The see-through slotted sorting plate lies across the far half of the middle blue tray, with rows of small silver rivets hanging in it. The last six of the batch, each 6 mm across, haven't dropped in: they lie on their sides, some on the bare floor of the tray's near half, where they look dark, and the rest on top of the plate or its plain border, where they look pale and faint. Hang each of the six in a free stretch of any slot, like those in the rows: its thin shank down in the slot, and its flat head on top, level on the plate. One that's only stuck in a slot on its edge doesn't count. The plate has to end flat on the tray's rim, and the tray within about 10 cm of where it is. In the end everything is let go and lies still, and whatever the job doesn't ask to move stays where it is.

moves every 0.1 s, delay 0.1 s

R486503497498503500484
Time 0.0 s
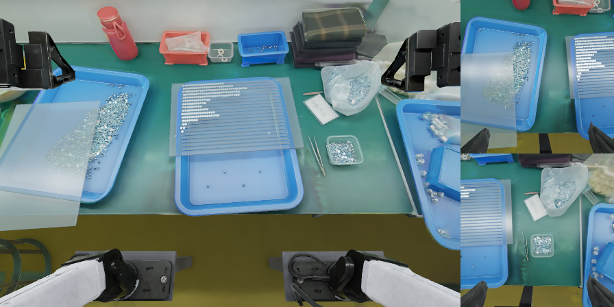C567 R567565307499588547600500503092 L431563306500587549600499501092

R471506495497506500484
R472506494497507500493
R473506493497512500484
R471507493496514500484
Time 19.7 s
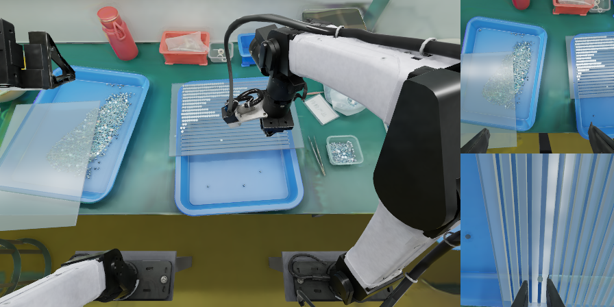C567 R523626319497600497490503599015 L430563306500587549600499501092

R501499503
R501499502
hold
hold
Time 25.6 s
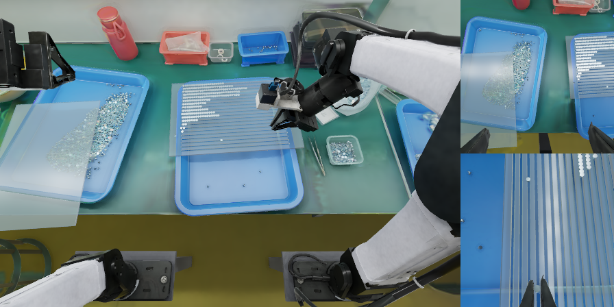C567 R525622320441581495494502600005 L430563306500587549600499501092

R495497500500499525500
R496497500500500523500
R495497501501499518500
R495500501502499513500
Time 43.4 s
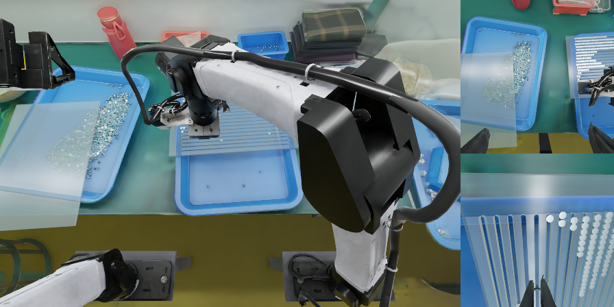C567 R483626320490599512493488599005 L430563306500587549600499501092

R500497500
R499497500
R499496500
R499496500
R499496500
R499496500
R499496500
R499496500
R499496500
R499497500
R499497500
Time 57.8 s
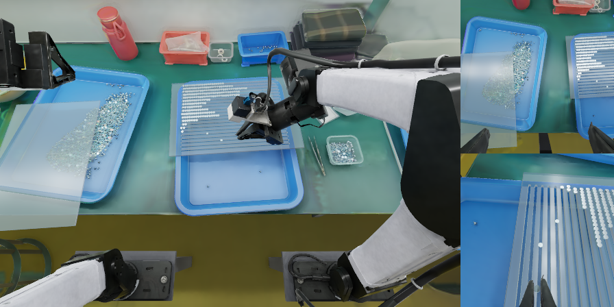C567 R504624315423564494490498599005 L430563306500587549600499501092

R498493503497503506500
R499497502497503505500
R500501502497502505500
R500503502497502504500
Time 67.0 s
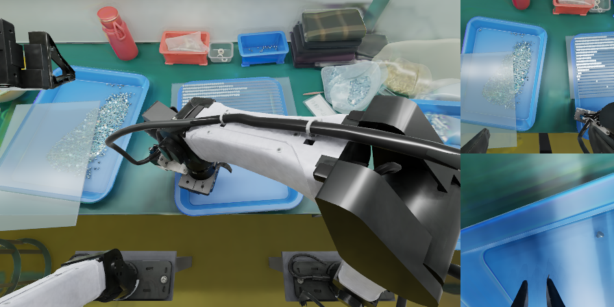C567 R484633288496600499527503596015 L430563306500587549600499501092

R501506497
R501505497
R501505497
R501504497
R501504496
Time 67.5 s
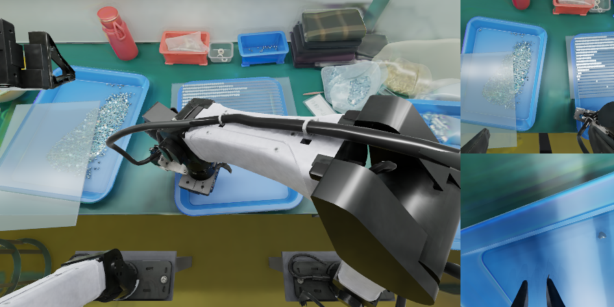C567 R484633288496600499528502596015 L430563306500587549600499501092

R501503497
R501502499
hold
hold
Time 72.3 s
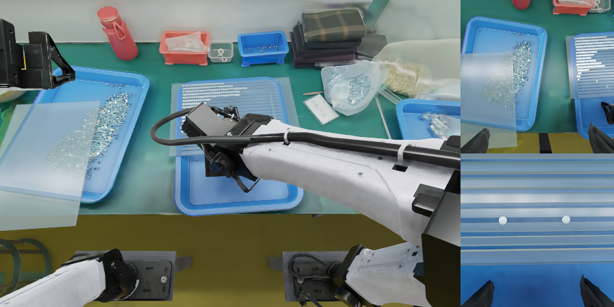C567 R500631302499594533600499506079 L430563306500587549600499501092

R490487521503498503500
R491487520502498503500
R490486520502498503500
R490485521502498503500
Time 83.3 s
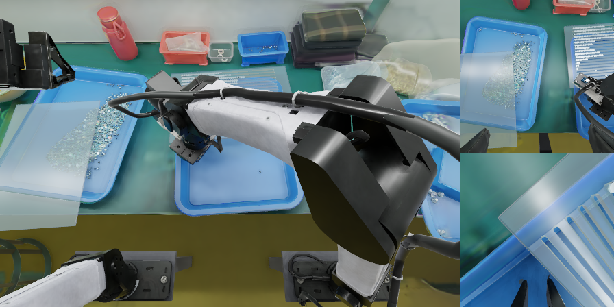C567 R477632310486598517557494582015 L430563306500587549600499501092

R497506483494500501500
R497505483494500501500
R497504484494500501500
R497503486494500501500
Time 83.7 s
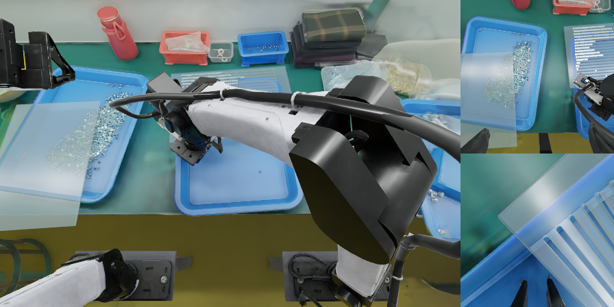C567 R477633309486598515557496582015 L430563306500587549600499501092

R496502488496500501500
R498501491
R500501494
hold
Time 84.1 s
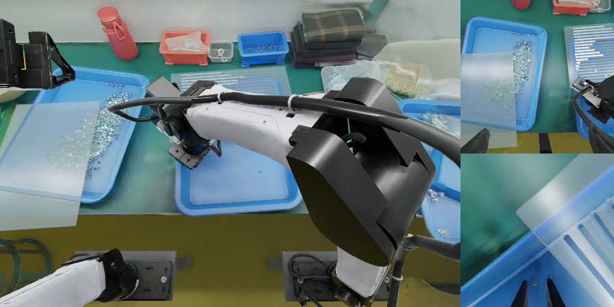C567 R476634306484598512557500582015 L430563306500587549600499501092

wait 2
R500501499
R500503498
R500505498
R499505500
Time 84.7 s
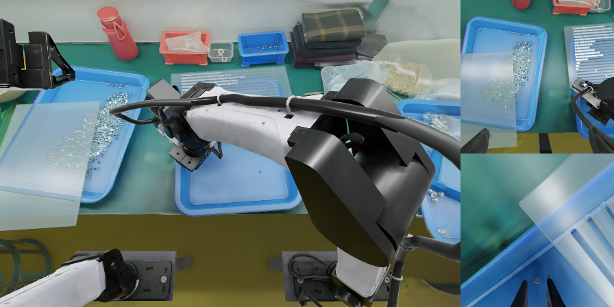C567 R477635304485598510557500582015 L430563306500587549600499501092

R498505502
R497505503
R497504503
R498503503
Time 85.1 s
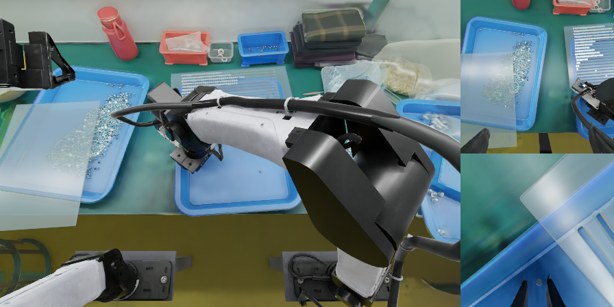C567 R477636304485598510558500582015 L430563306500587549600499501092

R498503502
R498503502
R499503502
R500502501
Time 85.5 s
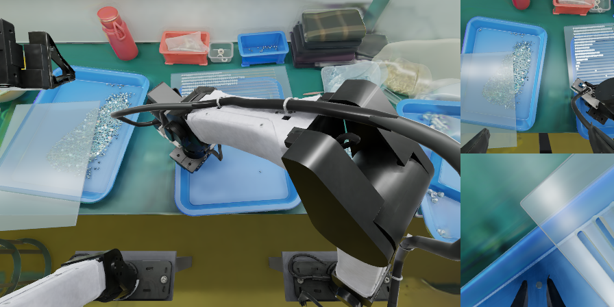C567 R476636305484598511558500582015 L430563306500587549600499501092

hold
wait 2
R500501501500499500495
R500501501500499500495
R500501501500499500495
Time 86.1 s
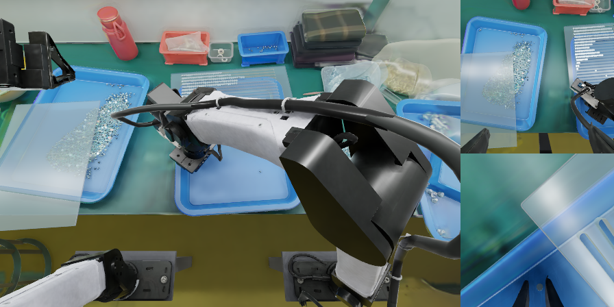C567 R476637305484598511557500582011 L430563306500587549600499501092

R500501500500500500495
R501501500500500500495
R501501501500500499495
R502501501500500499495
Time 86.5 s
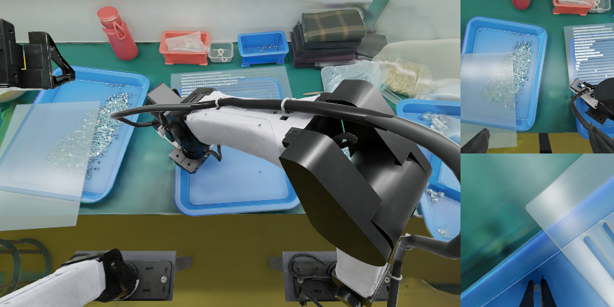C567 R475637304483598510557501582004 L430563306500587549600499501092

R502500501
hold
R498484505502500501507
R495468510504500503500
R497460512507496508500
R498453515511492513500
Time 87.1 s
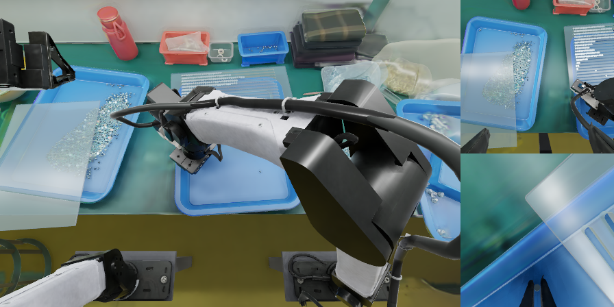C567 R476636304485598509557501582004 L430563306500587549600499501092

R499451516513487518500
R504454515512484518500
R504463513510482518500
R504469512509480518500
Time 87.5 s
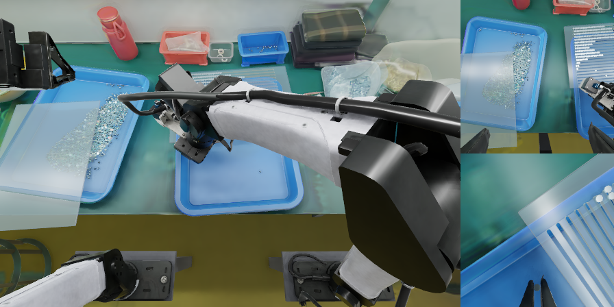C567 R477626310470594519548498588005 L430563306500587549600499501092

R503471512508479519500
R503470512508478520500
R502476511506477521500
R501481510505476522500
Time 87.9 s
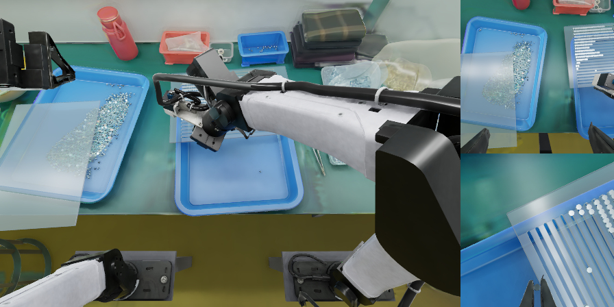C567 R481623317451585518532498595005 L430563306500587549600499501092

R499484510504476523500
R497489510503476523500
R496490509502477522500
R493483512504478523500
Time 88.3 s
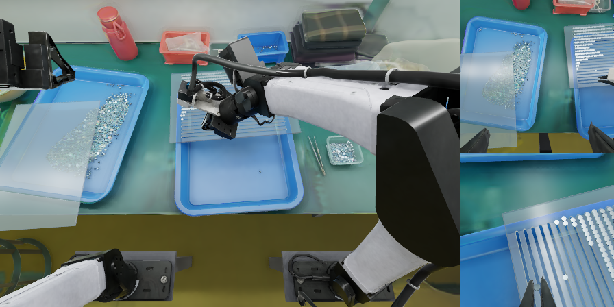C567 R483624321436576510516501599005 L430563306500587549600499501092

R490474514506480523500
R490471514507482523500
R492479507505486517500
R494486501503490512500
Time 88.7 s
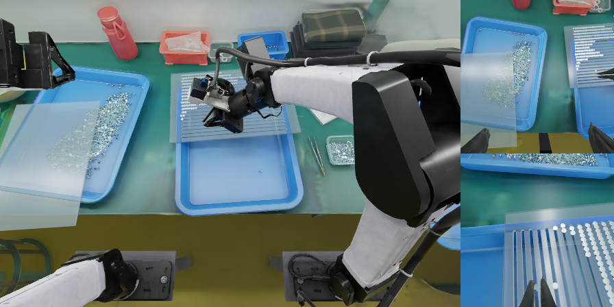C567 R483625325423564499500501600005 L430563306500587549600499501092

R495488500502494509500
R497488501501496507500
R498491502500497506500
R499494502500498506500
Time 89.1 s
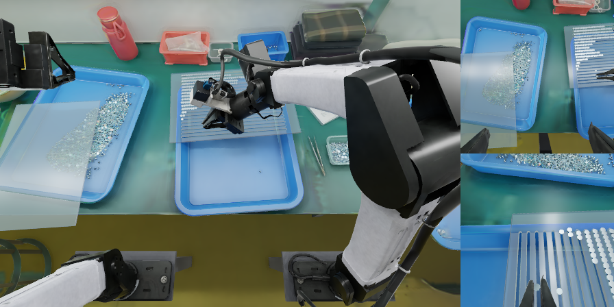C567 R483626324421561494494501600005 L430563306500587549600499501092

R499495502500498505500
R499493502500499505500
R499492502500499505500
R499490502501499505500
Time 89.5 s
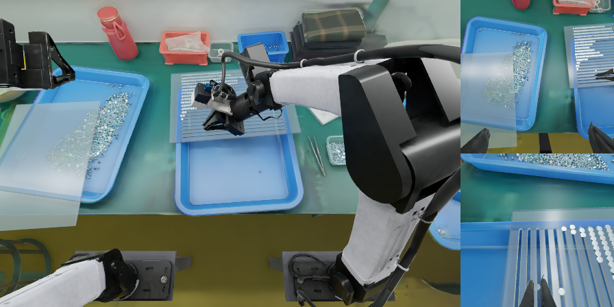C567 R483627324420560493493502600005 L430563306500587549600499501092

R499490501500499505500
R500490501500499504500
R500491501500499504500
R500492501500499504500
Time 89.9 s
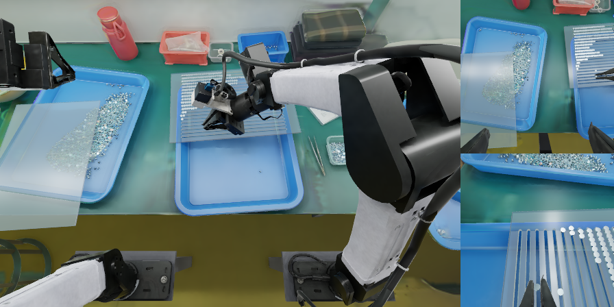C567 R483627324420559493493502600005 L430563306500587549600499501092

R499493501
R499494501
R499495501
R499496502
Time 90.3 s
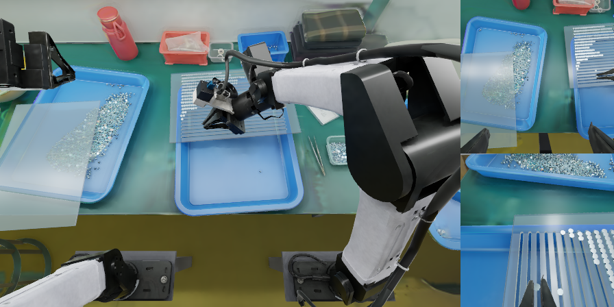C567 R483626324418556492492502600005 L430563306500587549600499501092

R499497502
R500497502
R500497502
R499497502
R499497502
R499497502
R500498502
R500498501
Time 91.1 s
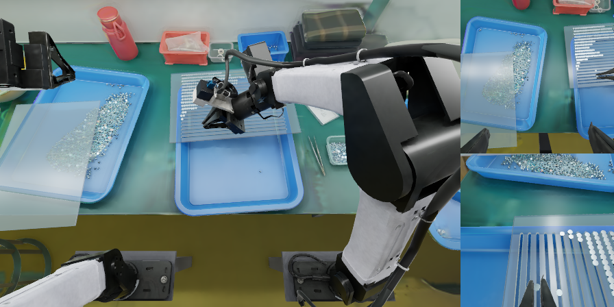C567 R482625324418556492492502600005 L430563306500587549600499501092

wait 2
R500500500
R500502501
R500503501
R500505500
R500506500
R500507500
R500508500
R501508499
R501508499
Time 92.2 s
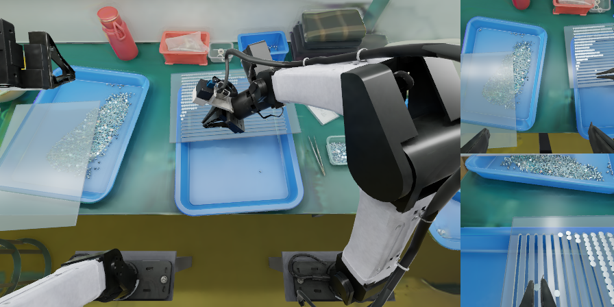C567 R482625324418556493492501600005 L430563306500587549600499501092

R501508499
R501508499
R501508499
R501508498
R501508497
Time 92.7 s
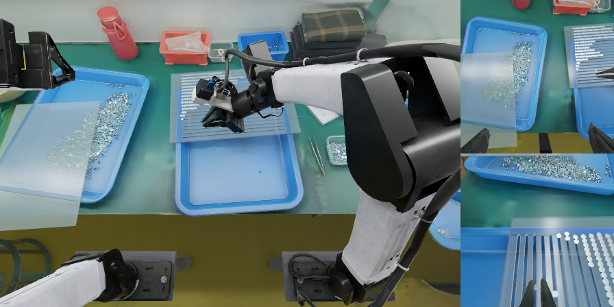C567 R482625325417556493492500600005 L430563306500587549600499501092

R501508497
R502507497
R501506497
R501504497
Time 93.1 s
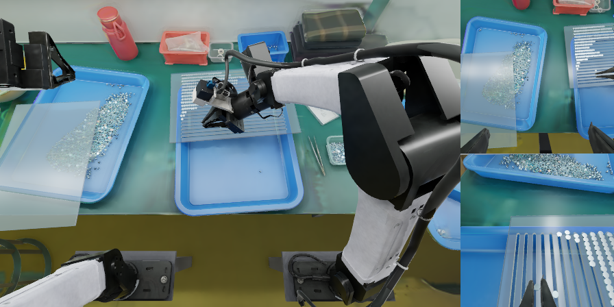C567 R482626325417556493492501600005 L430563306500587549600499501092

R501503498
R501502499
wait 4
R499501499
R498501498
R499501499
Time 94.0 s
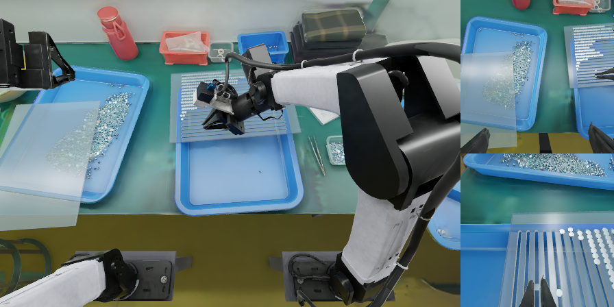C567 R482627324418556493492501600005 L430563306500587549600499501092

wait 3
R498500499
hold
hold
R500500500500500499514
R500500500500500499510
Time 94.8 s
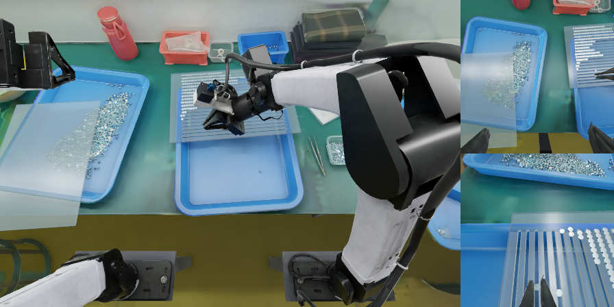C567 R482627324418556493492501600010 L430563306500587549600499501092

hold
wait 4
R502485500503500501500
R505471499505500502500
R507471497505504499500
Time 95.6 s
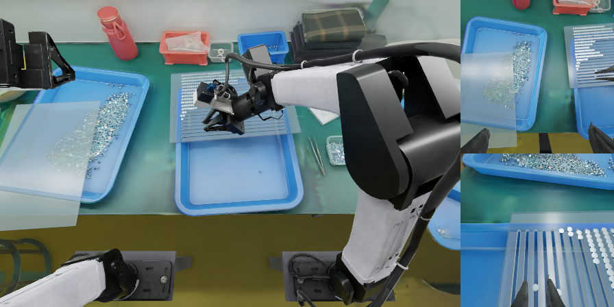C567 R483627323419557492492503600015 L430563306500587549600499501092

R506470496507508496500
R509475493505513493500
R512480492503517490500
R514484489501520488500
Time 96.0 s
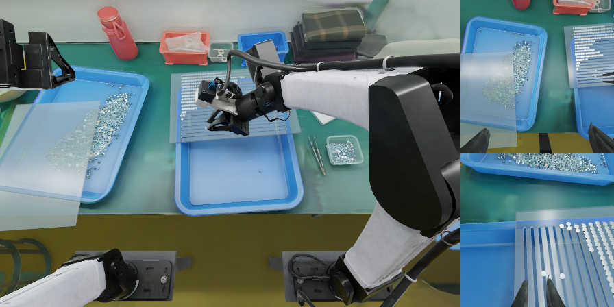C567 R487622321423564502503499600015 L430563306500587549600499501092

R516486489500521488500
R519487489499522488500
R521489488499522488500
R522491486497522487500
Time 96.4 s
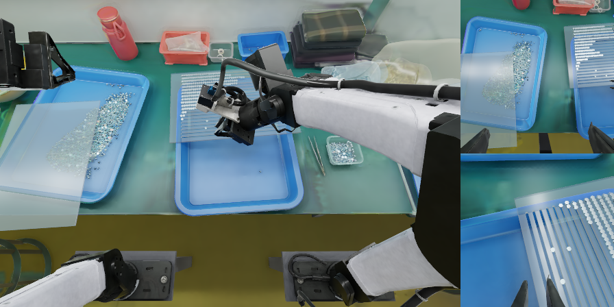C567 R492620317434573514520499598015 L430563306500587549600499501092

R523492485497523487500
R524493486497523488500
R525495485497523488500
R525496486496523489500
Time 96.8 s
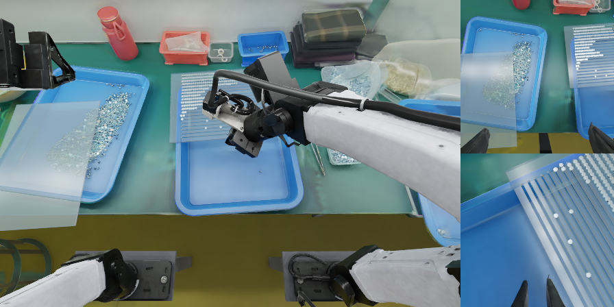C567 R499620310450584521539500592015 L430563306500587549600499501092

R525497486496523489500
R524498487495523490500
R523498488495523491500
R520500490494522491500
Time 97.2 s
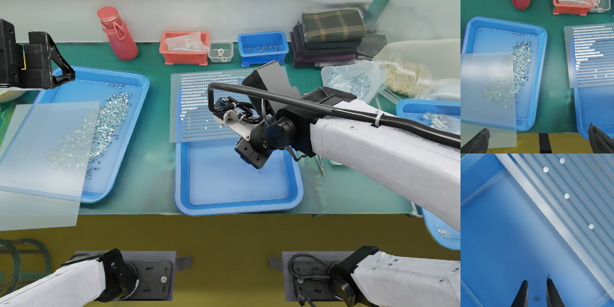C567 R507622304468592522558501581015 L430563306500587549600499501092

R517502492494522491500
R513504496494521492500
R509505501493521493500
R506505504493521493500
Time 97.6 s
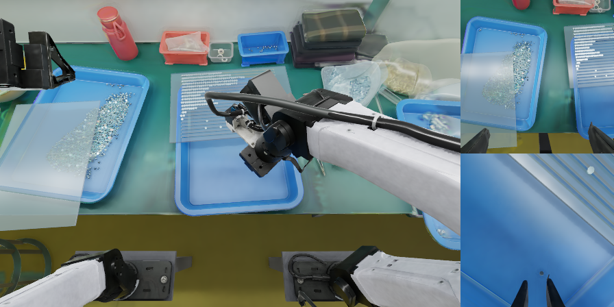C567 R514626299484598515573501568015 L430563306500587549600499501092

R501501508494522495500
R498499510496520496500
R497500510496518497500
R497502508498513499500
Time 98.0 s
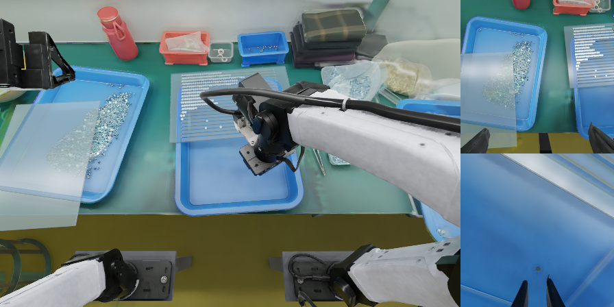C567 R517630298497600505587501550015 L430563306500587549600499501092

R497503506500509500500
R497501505502505501500
R498502503501503500500
R499504502
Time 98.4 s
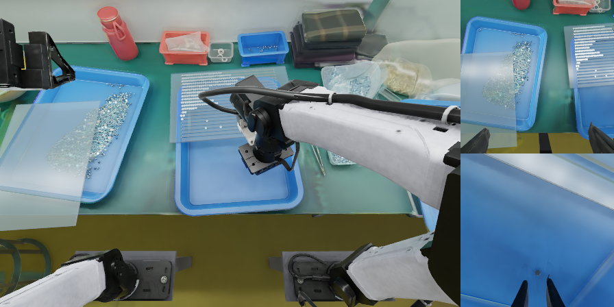C567 R517632298498600502590501544015 L430563306500587549600499501092

R500506501501502500500
R500507500501502500500
R501507498
R501505499
